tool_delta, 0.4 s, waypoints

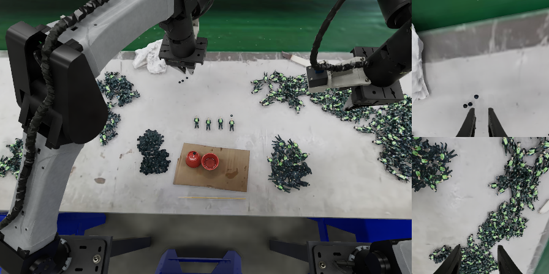R 274 425 249, -5 100 6, 0 -6 100, 43. L -55 511 384, 4 100 6, 98 -2 -18, 17. Camera 548, -2 93 36, 100 2 0

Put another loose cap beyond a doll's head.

R500500500500500500499 L507498500501503503501
